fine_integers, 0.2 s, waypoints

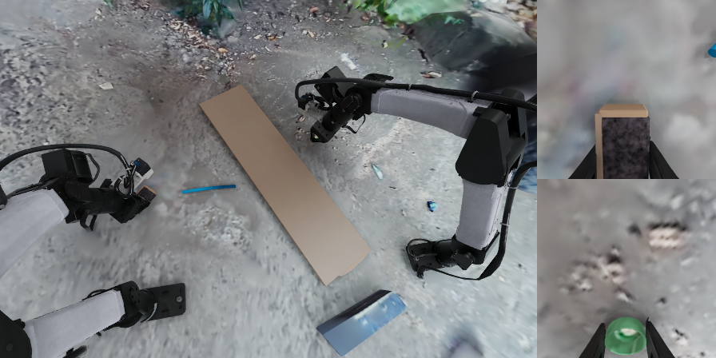R 412 -128 14, 15 15 -98, 67 -74 -1, 33. L 260 413 18, 24 -24 -94, -67 -74 2, 38. Camera 60 134 632, 33 -12 -93, -15 -99 8
41177,-12772,1437,-28343,-10916,-3064,3318,25955,41320,1814,27685,-10634,4718,3850

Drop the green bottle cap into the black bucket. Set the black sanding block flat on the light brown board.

41177,-12772,4437,-28436,-11012,-2969,2732,25807,40331,4814,27697,-10598,4691,3289
